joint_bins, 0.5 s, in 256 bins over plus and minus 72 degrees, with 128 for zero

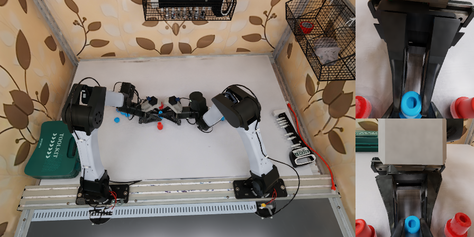R joints 34 133 58 60 -49 -13, 346 77 36, 11 98 -16, 99 -11 3, 17. L joints -11 120 64 -18 59 71, 346 91 14, -3 -87 -49, -100 3 2, 37. Camera -174 10 831, 52 -1 -85, -3 -100 -1

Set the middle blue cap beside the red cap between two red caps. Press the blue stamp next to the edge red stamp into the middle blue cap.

128 129 128 128 128 128 7 128 127 128 127 128 128 92
